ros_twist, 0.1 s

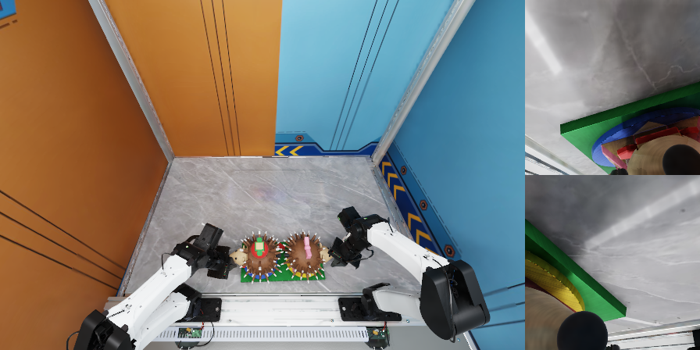R 137 -202 66, -17 32 -93, -59 -79 -16, 0. L 132 168 67, 12 -47 -87, 96 -18 23, 0. Camera -124 56 884, 65 0 -76, 0 -100 -1

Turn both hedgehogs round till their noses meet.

right_twist: {linear: {x: 0.046, y: 0.001, z: 0.007}, angular: {x: 0.07, y: 0.05, z: 0.04}}
right_gripper: {position: 0.000}
left_twist: {linear: {x: 0.032, y: 0.012, z: 0.004}, angular: {x: 0.03, y: 0.21, z: 0.00}}
left_gripper: {position: 0.000}
